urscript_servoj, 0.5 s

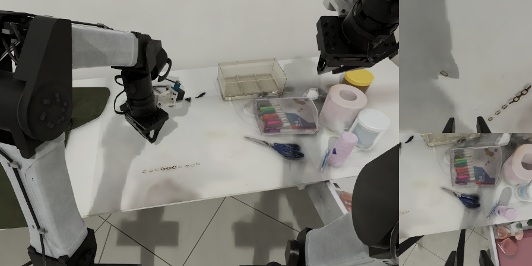R joints -12 77 97 -85 -7 -12, 273 -239 294, 43 2 -90, 2 -100 -2, 23. L joints -15 105 75 -59 0 29, 325 112 59, 2 1 -100, -70 -72 -2, 23. Camera -130 -22 560, 68 1 -73, 1 -100 -1
servoj([-0.2147, 1.3468, 1.6870, -1.4788, -0.1148, -0.2043]) # right
rq_move(192) # right
servoj([-0.2644, 1.8347, 1.3172, -1.0355, -0.0087, 0.4990]) # left
rq_move(192) # left

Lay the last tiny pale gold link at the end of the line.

rq_move(190) # right
servoj([-0.2339, 2.0430, 1.4522, -1.0007, 0.0018, -0.4193]) # left
rq_move(190) # left
